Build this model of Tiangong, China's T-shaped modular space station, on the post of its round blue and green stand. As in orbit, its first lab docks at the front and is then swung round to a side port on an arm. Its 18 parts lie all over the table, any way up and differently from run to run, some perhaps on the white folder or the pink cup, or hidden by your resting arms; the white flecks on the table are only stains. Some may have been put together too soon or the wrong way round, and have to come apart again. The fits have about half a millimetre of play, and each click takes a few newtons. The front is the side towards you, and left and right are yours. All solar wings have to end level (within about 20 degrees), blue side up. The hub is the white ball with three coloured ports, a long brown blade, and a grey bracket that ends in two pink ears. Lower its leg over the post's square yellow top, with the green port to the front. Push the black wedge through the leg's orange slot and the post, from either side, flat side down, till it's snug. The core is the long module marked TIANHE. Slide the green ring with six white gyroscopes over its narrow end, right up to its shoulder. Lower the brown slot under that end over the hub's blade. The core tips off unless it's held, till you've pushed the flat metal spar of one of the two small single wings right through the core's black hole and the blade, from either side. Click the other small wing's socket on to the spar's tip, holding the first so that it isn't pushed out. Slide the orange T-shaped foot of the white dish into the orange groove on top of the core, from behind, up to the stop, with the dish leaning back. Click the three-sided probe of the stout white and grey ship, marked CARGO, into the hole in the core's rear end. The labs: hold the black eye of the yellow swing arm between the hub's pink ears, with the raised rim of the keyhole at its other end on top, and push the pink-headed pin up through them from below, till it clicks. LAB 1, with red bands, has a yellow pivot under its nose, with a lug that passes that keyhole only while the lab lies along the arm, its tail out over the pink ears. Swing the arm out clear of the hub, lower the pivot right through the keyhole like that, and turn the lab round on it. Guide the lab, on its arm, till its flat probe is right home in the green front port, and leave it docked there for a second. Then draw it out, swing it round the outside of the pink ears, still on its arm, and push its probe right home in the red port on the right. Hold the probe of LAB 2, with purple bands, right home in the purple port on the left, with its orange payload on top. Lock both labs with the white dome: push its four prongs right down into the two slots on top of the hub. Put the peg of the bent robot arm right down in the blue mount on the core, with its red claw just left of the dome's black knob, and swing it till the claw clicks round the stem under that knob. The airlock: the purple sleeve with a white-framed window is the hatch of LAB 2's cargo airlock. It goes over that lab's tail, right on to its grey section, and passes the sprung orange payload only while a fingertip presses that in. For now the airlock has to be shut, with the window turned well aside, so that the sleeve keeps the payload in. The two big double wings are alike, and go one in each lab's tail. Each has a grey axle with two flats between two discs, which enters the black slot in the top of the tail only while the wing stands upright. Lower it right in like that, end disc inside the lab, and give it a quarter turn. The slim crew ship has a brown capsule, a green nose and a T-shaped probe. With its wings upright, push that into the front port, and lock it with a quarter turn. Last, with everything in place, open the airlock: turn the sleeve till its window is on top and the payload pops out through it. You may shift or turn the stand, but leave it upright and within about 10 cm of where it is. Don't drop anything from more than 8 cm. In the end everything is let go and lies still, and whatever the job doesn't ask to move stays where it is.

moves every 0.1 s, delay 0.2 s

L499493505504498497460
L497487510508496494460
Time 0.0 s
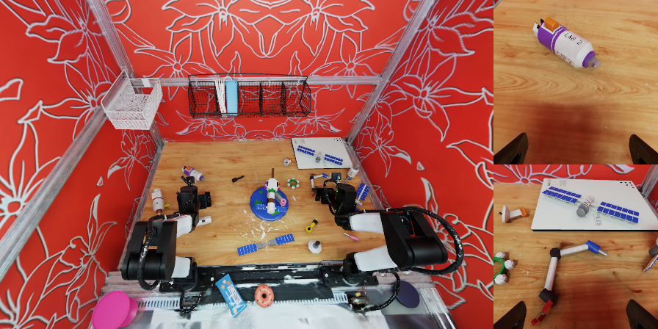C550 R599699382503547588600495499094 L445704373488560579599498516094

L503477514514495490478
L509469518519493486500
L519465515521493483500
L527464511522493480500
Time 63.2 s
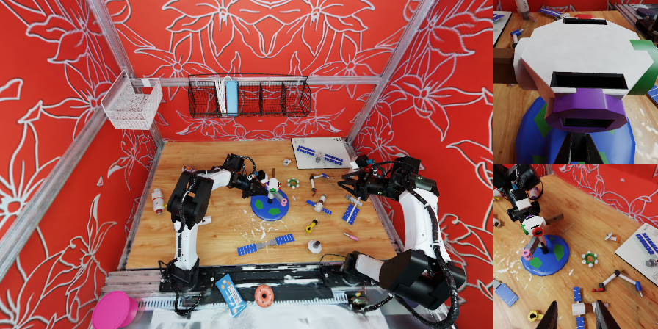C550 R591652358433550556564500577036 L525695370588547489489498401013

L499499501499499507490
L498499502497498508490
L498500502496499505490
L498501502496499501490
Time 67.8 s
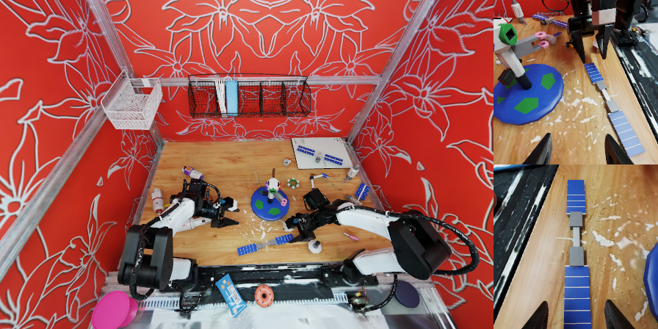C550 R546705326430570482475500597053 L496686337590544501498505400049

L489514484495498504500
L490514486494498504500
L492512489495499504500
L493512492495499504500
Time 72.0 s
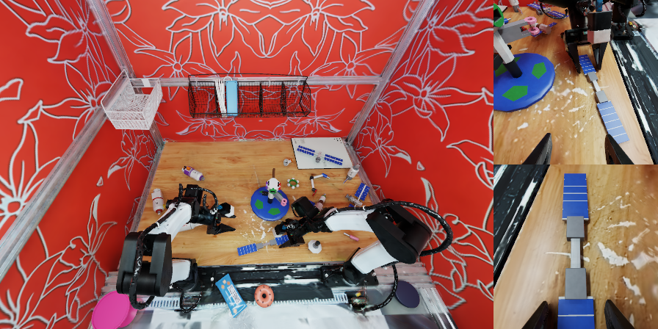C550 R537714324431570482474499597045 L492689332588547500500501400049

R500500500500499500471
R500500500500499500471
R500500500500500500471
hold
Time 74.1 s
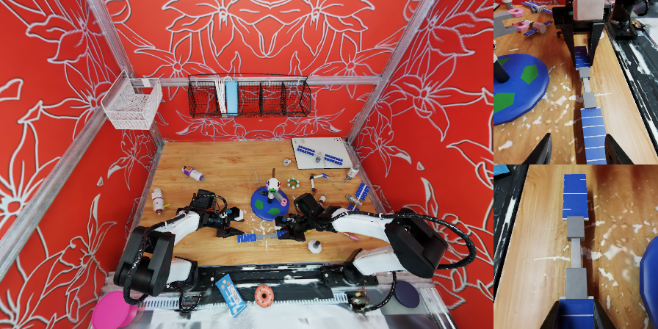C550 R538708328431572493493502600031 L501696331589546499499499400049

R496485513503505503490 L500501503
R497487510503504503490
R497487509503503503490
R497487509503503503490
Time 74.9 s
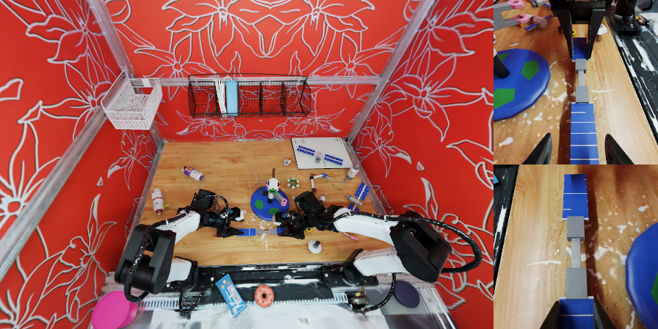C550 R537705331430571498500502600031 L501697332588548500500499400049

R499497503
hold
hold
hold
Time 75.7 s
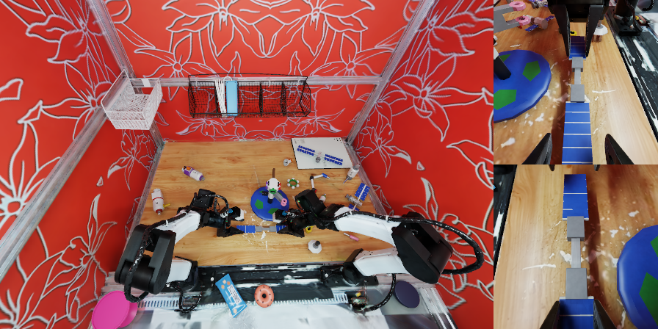C550 R537703332429570500501501600031 L501697332588548500500500400049

L516509500500500499500
L517511501
L514514501
L512513502499497500500
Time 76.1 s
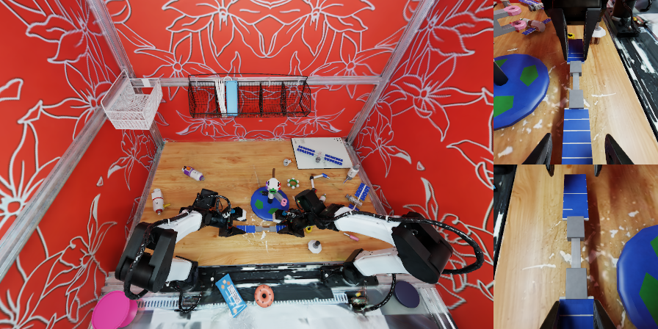C550 R537703332429570500501501600031 L504697332588547498497501400049

L511512501499497500500
L507510502499497500500
L506509501499497500500
L506509501500497501500
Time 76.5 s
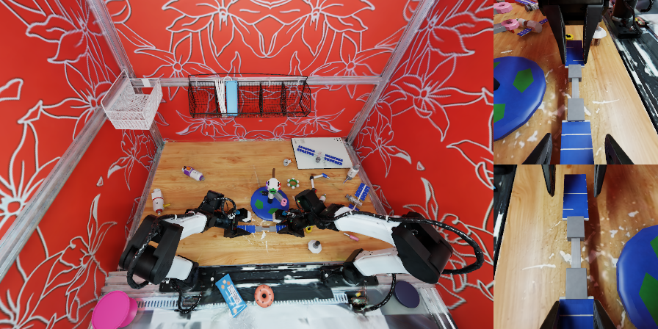C550 R537703332429570500501501600031 L508700332588547497497500400049

L507510499
L506510498499497501500
L504509499499497501500
L502508500499497501500
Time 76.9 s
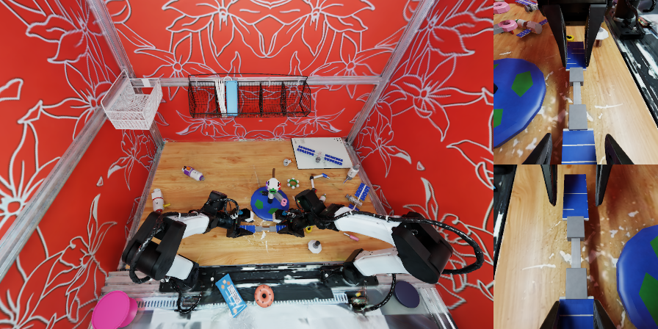C550 R537703332429570500501501600031 L511701332589546497497501400049

L500507500500497501500
L499507499
L499506498
L498506497
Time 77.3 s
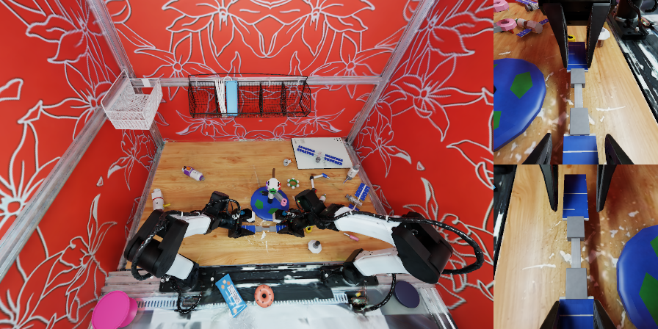C550 R537703332429570500501501600031 L512702333589546498498500400049

L498506497
L498505498
L500502500
hold
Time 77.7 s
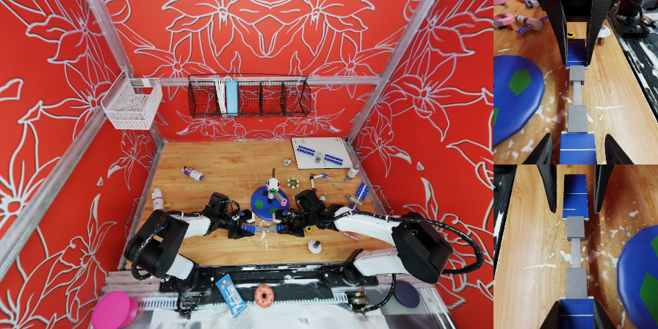C550 R537703332429570500501501600031 L511703332588547499499500400049

hold
L500500500500500500460
L500500499499500500460
L500500499499500500469
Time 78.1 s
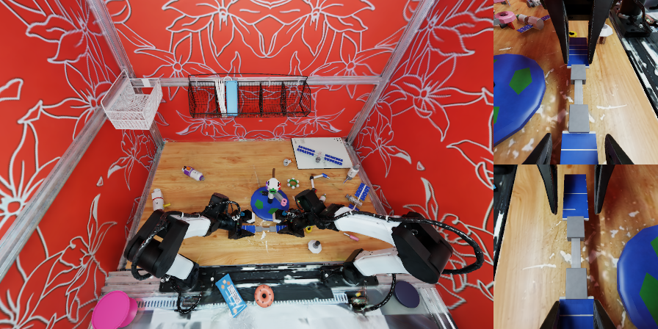C550 R537703332429570500501501600031 L512703332588547500500500400040

L499500499500500500470
L500500499500500500470
L500500499500500500470
hold
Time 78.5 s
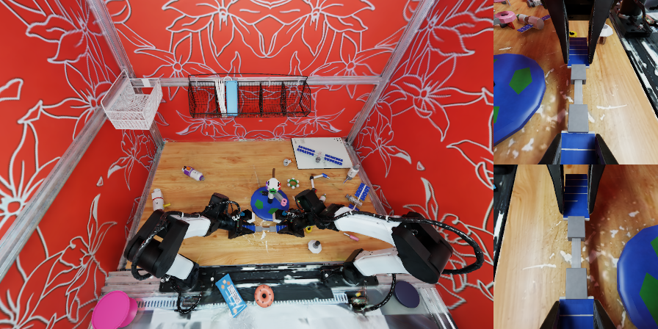C550 R537703332429570500501501600031 L512703332588547500500500400031

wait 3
R502502499500501499490 L497501501
R504504499499501498490 L495503502499499501490
R507506498499501497490 L494504502499498502490
R509507498498502496490 L494505501499498502490
R509507498498502496490 L494505501499498502490
R511509497497502495490 L492506501498498503490
R513511496497503494490 L491508501498497504490
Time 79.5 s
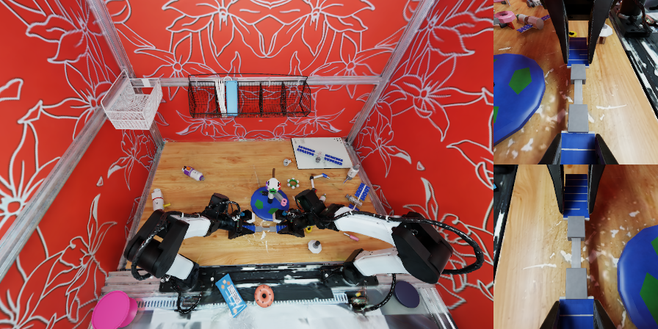C550 R537703332429570500500501600031 L512703332588547500500500400031

R516513496496503493490 L490509501497497504490
R518515495496504492490 L489510501497497505490
R518515495496504491490 L489510501497497505490
R518515495496504491490 L489510501497497505490
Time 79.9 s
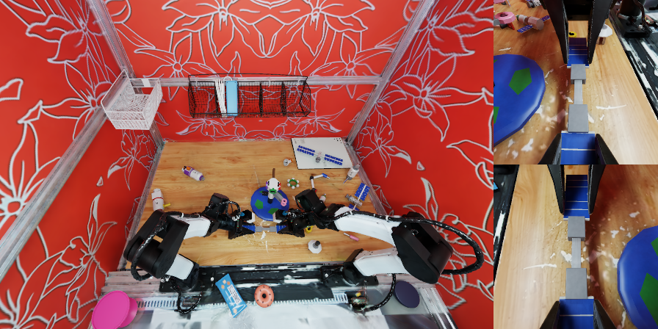C550 R537703332428570499500501600031 L512703332588547500500500400031

R518515495496504491490 L489511501497497505490
R517515495496504491490 L489510501497496505490
R518515495496504491490 L489510501497496505490
R518515495495504491490 L489511501497496505490
R518516495495504491490 L489511501497496505490
R518516495495505491490 L489511501497496505490
R518516495495505491490 L489511501496496505490
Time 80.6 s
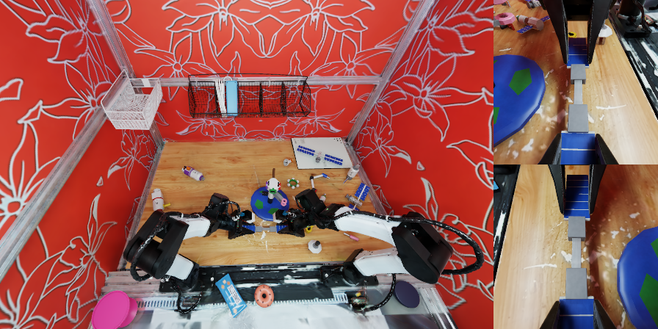C550 R537703332428570499499500600031 L512703332588547500500501400031

R518516495495505491490 L489511501496496505490
R521518494494505489490 L488513500496496506490
R524520493494506487490 L487514499496495508490
R524520493494506487490 L487514499496495508490
R525522493494507487490 L487515498495495507490
R521519494495506490490 L490512499497495504490
R515514495497503492490 L494506501499498503490
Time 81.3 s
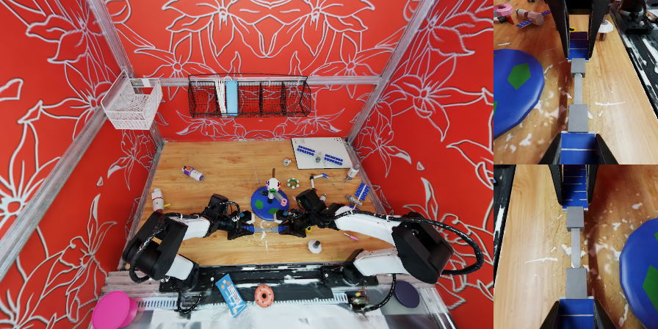C550 R540705332432573498502504600031 L510705331587550501502498400031

R513512496498501492490 L496502503500500503490
R512511494498502491490 L498498505501500503490
R511509494499503491490 L498497506501498504490
R508508496499504493490 L500494508503497501490
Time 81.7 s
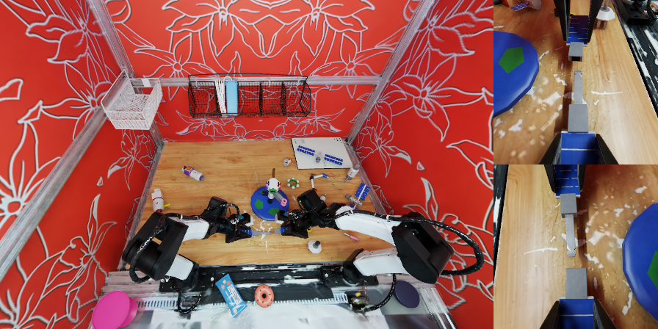C550 R542707331435576498504506600031 L508708329584554500504494400031

R506507497500505496490 L502493509503497499490
R505505498500503497490 L501494510502498498490
R505505499 L500495509
R506506498 L500496508
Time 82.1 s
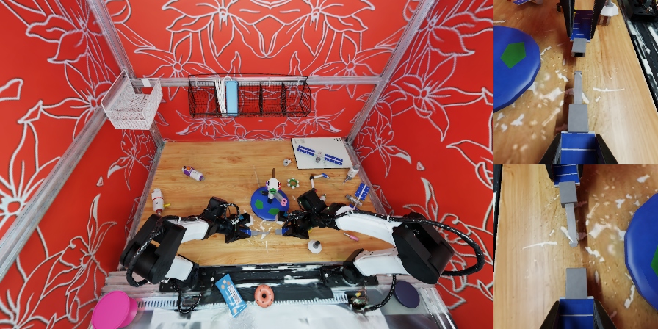C550 R543707331437578498506507600031 L507708330583555502506495400031

R506506498 L501496507
R506506498 L501496507
R505506498 L501496507
R505506498 L501496507
R505506498 L501496506
R505506498 L502495506
R504504498 L503495504502501498490
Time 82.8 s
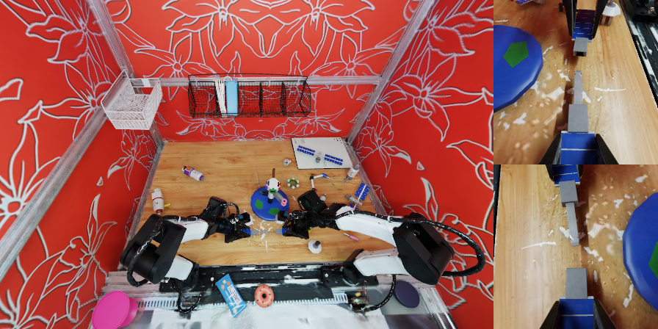C550 R544707331438578499506506600031 L507708330583555503507495400031

R502502499 L502496502502502498490
L501498500
hold
hold
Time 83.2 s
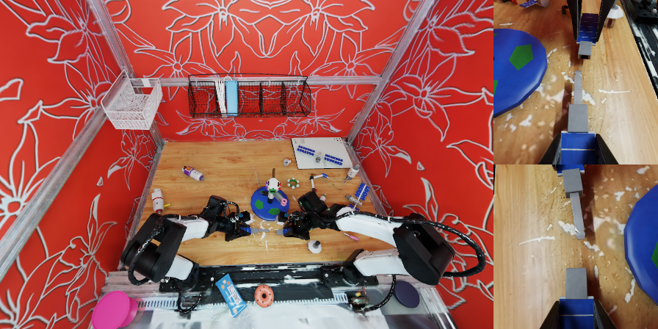C550 R545709331439579500507506600031 L507707332584555504507496400031

hold
hold
hold
R497500499500495503490 L493501499501498499490
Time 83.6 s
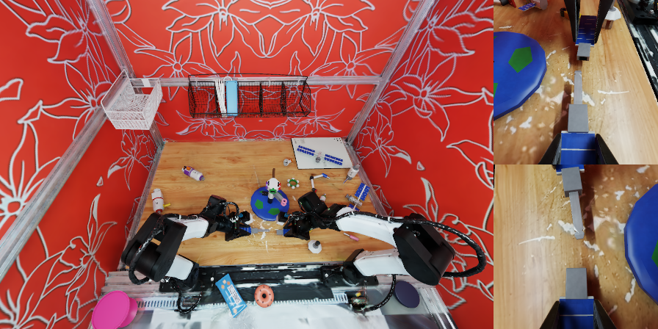C550 R545709331439579500508506600031 L507707332584554503506497400031

R494501499501490505490 L486503498501496497490
R489501499501484508490 L477505496502494495490
R486501500502480511490 L472508490503493493490
R486496502502483510490 L480506489503496495490
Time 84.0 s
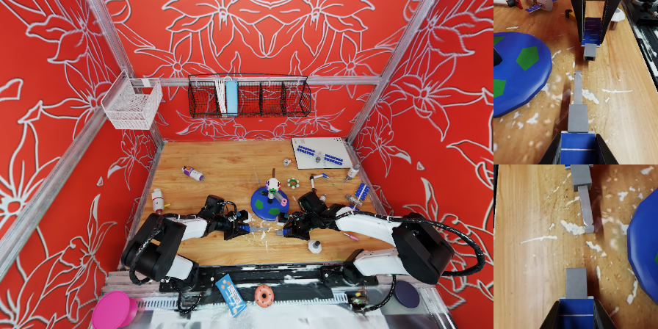C550 R545710330439579497504506600031 L505707333585552506509497400031

R482491505504482513490 L483504490504497494490
R481489505505481514490 L485503491504498494490
R484492504503484512490 L487505491503498495490
R486495503503485512490 L492508489502500496490
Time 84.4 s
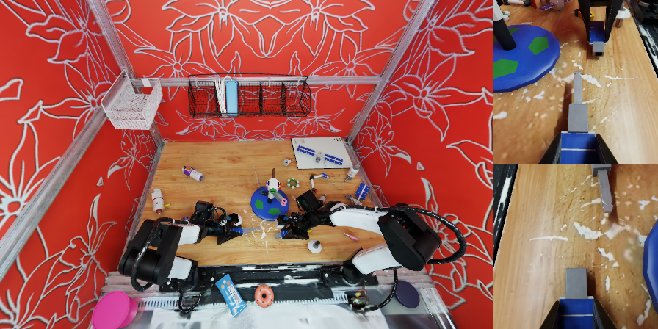C550 R542711330436575488489507599031 L498709332587547514517499401031

R486496502503485512490 L495510490501501497490
R488496503502488510490 L496510490
R490497503501491509490 L498511490
R492498503501494508490 L500510490
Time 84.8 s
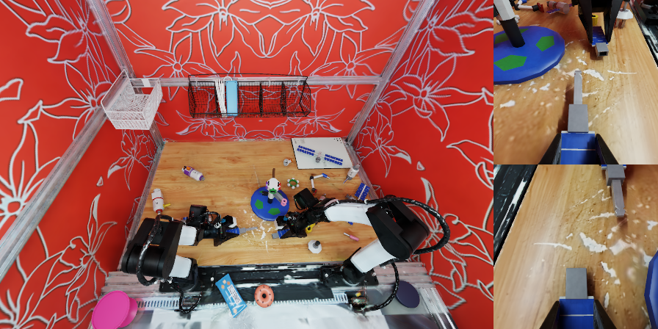C550 R540712330432571480476504597031 L495710332588544518519501402031

R493500503501495507490 L500512490
R494502502500496505490 L499509490
R495503502500497505490 L499506491
R496504501499497504490 L500504491
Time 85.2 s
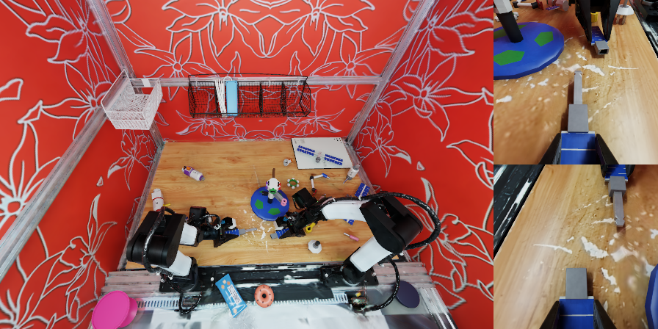C550 R538713330431569478471502596031 L494713332588543518519502402031

R496502501499498504490 L499505490
R497501500499498504490 L499505489497500500490
R497499499499498504490 L499505489496500500490
R498499498498498503490 L499504491497500500490
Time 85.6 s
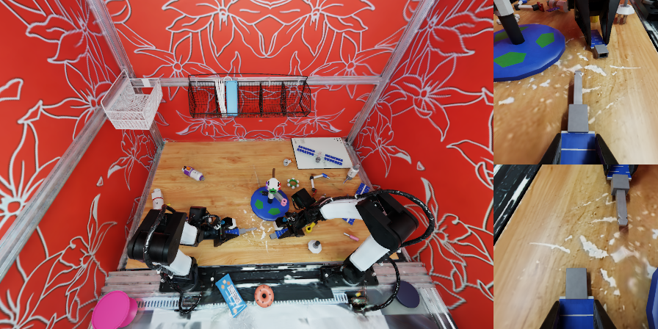C550 R538714331431568478470500595031 L494713332589543518519504402031

R498499498497498503490 L500502495
R499500497497498503490 L500501497
R499500498498499502490
R499498499
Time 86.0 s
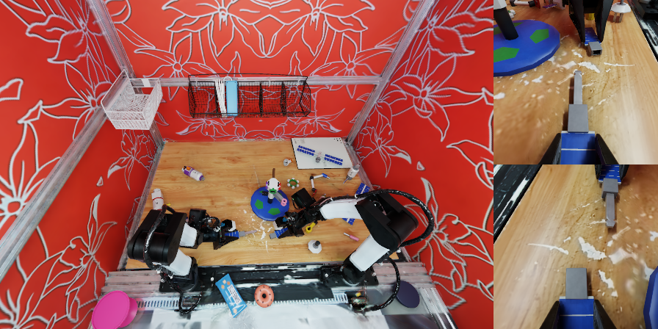C550 R538714331430568477469500595031 L494714330589543517518501402031

hold
hold
hold
hold
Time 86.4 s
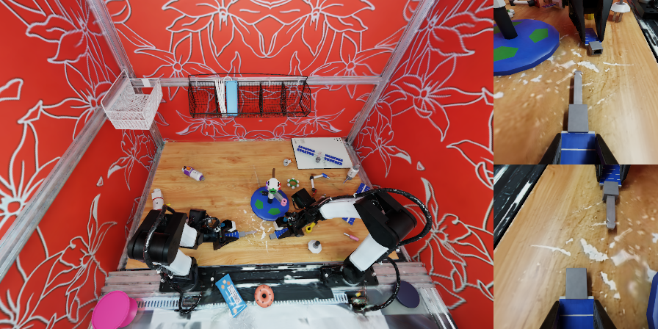C550 R537714330429566476468501595031 L494714329589543517518501402031

hold
R500500500500500500514 L500500500500500500514
R500500500500500500514 L500500500500500500514
R500500500500500500513 L500500500500500500513
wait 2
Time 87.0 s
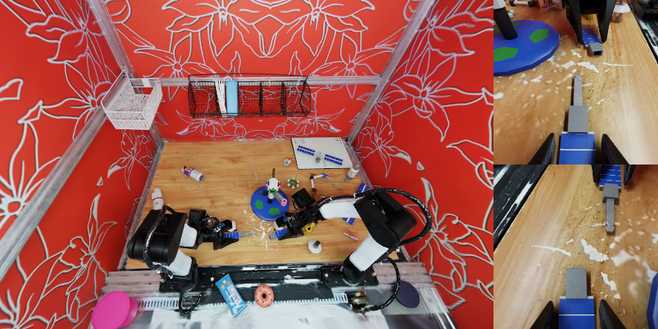C550 R537714330429566476468501595043 L494714330589543517518501402043

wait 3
R503495501 L501493499
R505489502 L502486499499501500500
R510481504 L500477500500500502500
R512473505 L498472501499499503500
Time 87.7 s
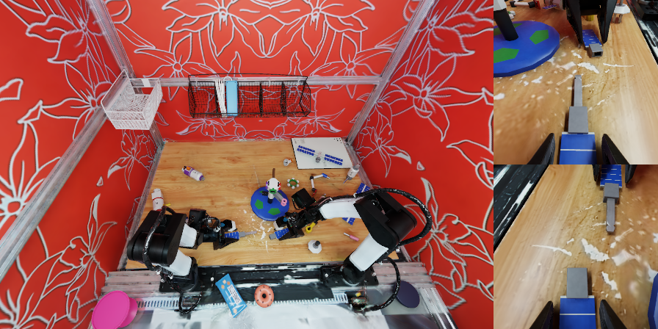C550 R538714330429566475468501595044 L494713330589542518518502402044

R516472506 L494473506500497509510
R519475504500500499500 L489479509500495514510
R525483507499501497500 L482489511500492520505
R529488510499501495500 L476495512501490525500
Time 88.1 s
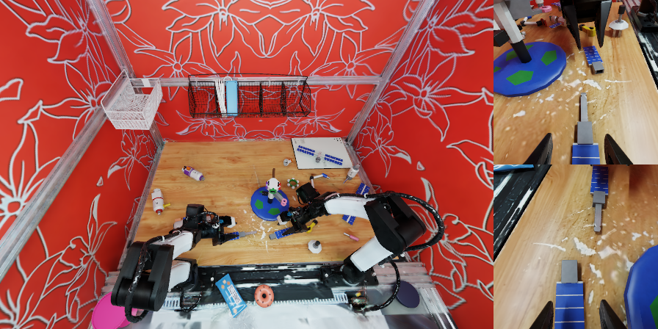C550 R541707334428566478470499595044 L494702332588542521519510402051

R533491516499502494500 L473500511503490526500
R535493520499502492500 L472501511504490526500
R534498517498502491500 L474502509504492523500
R534502517498502489500 L474501509504493522500
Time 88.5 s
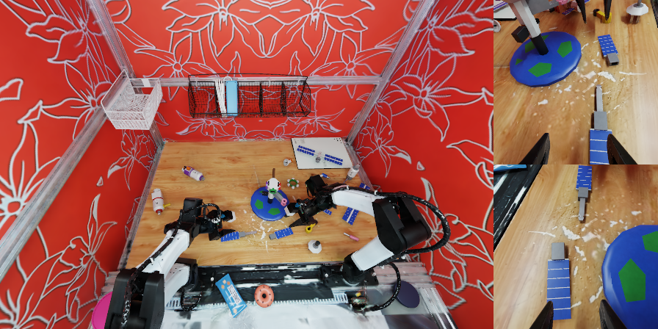C550 R549702341428567482474498597044 L489697335578555530525517404053

R535503518497502487500 L473499509505493522500
R536502522498503487500 L473497510507494522500
R529503515498502488500 L478496509506495518500
R528504514497502488540 L477496508506495518500
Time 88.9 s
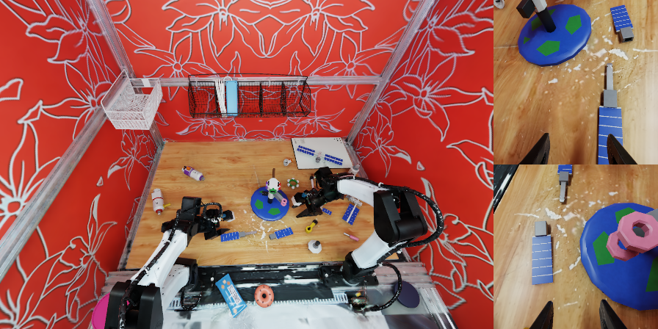C550 R558699351431571487479499598044 L483698336565567535527523407053

R528504517496503487540 L475496508506495518500
R531503526497505486526 L472494509507494520500
R527504519497504488507 L477493508507496517500
R525504519496505487500 L474494508507495518500
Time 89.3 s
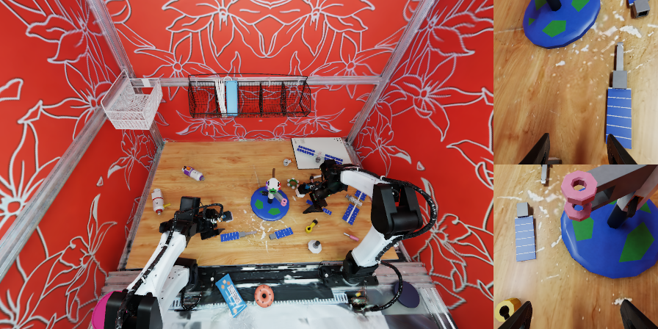C550 R565698360436576490484499599084 L478698337554574540527530408053

R523505522495505486500 L472495506506495519500
R525504531496507484500 L468494506507494520500
R521505522496507487500 L473493507506494517500
R517506522495509486500 L472494506506494517500
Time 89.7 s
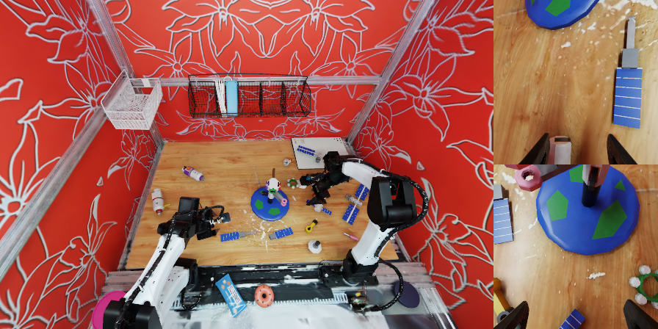C550 R570697370442581495488498599089 L473698337542579544525536410053

R513507525494510484500 L471496506506494518500
R511506536495511482500 L469496505506494519500
R509507526496509485500 L474496505505495516500
R501508521495509485500 L478500505504496514500
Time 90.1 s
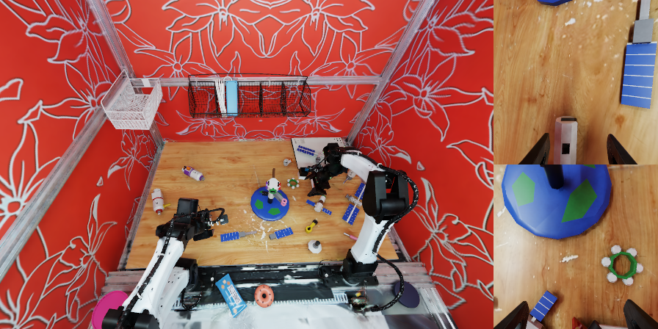C550 R574696382450587500496498600089 L467699337530582548524543413053

R496509518495510485500 L482504506503497512500
R493509522496510485500 L484506507503497511500
R494509520496510486500 L486508507502498510500
R501508511496508489500 L488505507502498509500
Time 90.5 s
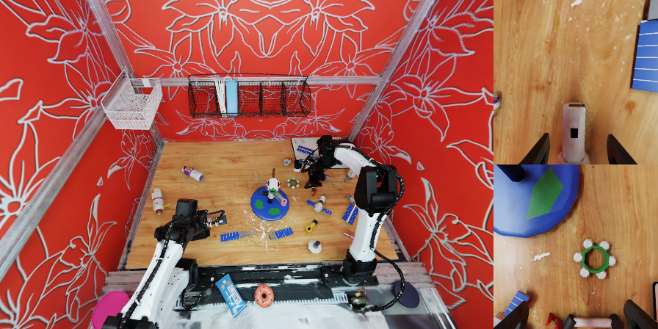C550 R572697391459591503503498600089 L463698337522583552522548415053

R502510507496507490500 L490501507503498508500
R501512503497506491500 L492499506504498506500
R497512503498504492500 L492498506503498506500
R496512503498503493500 L493498505503499505500
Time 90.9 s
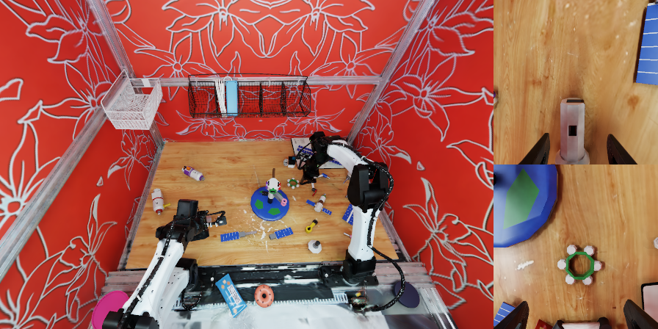C550 R570698396465594504509499600089 L461700338518584551521548415053

R497511506499503493500 L493498505503499505500
R498510508500503493500 L495497505503500504500
R498510507501503493500 L497498503502500503500
R498509506501503494500 L498498502
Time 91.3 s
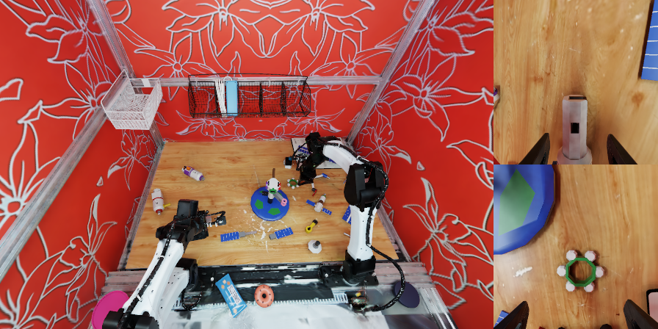C550 R568700397468595502511501599089 L460701338515584553521549415053

R499507506501503494500
R502507505500502495500
R503506505501502495500
R503505504501501495500
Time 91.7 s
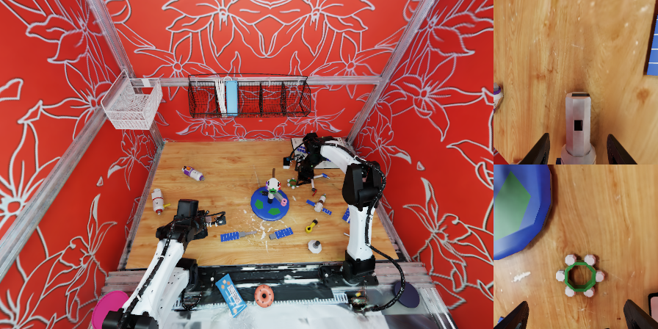C550 R566701397469595502512502599089 L459700339513583553519551416053

R503505503501501495500
R503505503501501495500
R502504502500501496500
R501503502
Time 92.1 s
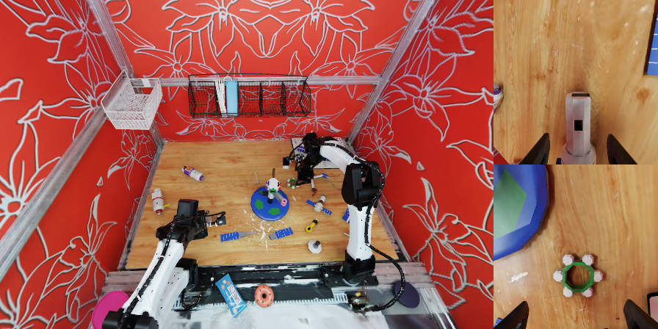C550 R567702398471596503513501599089 L459700339513583553519551416053

R501502501
hold
hold
hold
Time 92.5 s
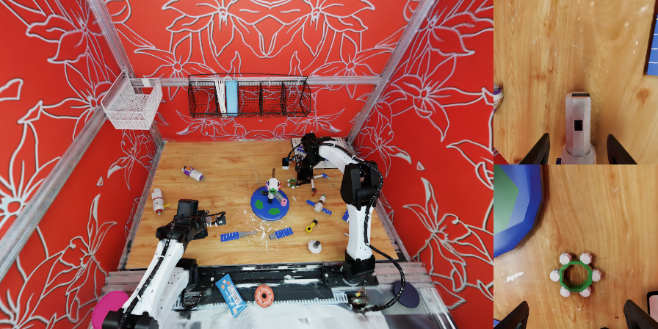C550 R567703398474596503513501599089 L459700339513583553519551416053

hold
R497509500
R495517501
R494521500
R494524498
R495523498
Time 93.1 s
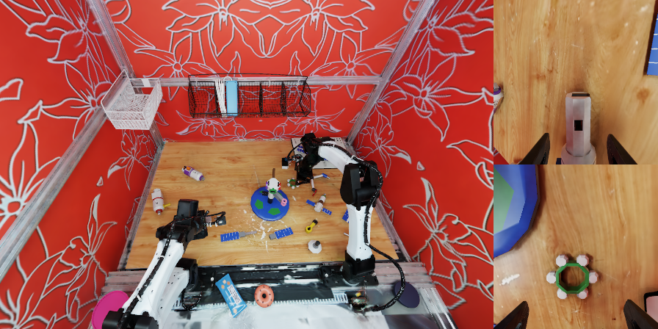C550 R566704399474596504513499599089 L459700339513583553519551416053

R496519499
R497515498
R498514497
R498514497
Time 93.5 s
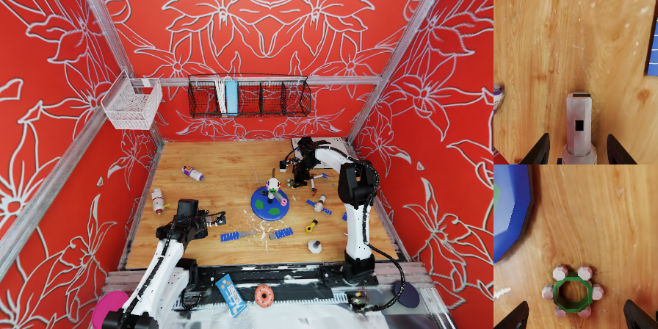C550 R565710399474596504513500599089 L459700339514583554519551416053

R498515496
R498516496
R498515496
R498512496
